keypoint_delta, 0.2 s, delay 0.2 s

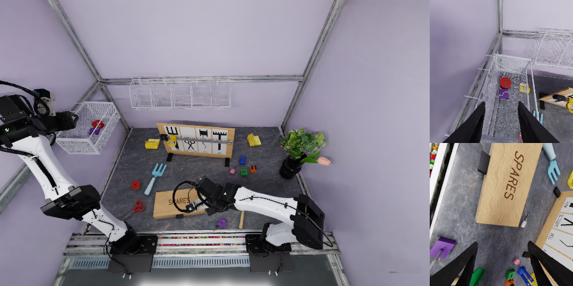R -47 771 289, -37 88 31, -35 -44 83, 78. L -597 448 502, -16 50 85, 98 1 18, 50. Camera 886, -1 77 63, 100 1 0

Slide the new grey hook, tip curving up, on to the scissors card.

R511491493511501492493512478 L500500500496500499505500501
